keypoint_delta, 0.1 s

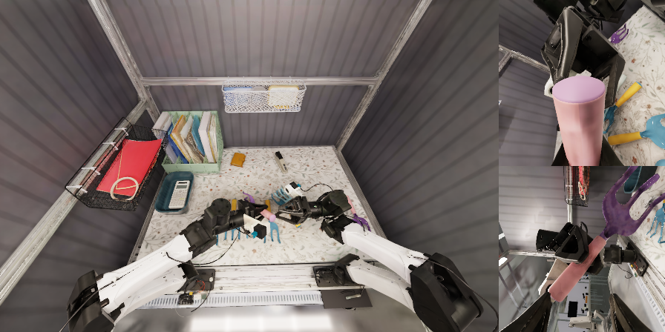R 108 548 229, -99 -4 -10, -4 100 3, 56. L 50 553 240, 89 23 38, 5 79 -61, 22. Camera 796, -1 78 63, 100 1 0

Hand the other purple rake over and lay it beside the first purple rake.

R496496528499497499500506494 L498496505511462491503513484
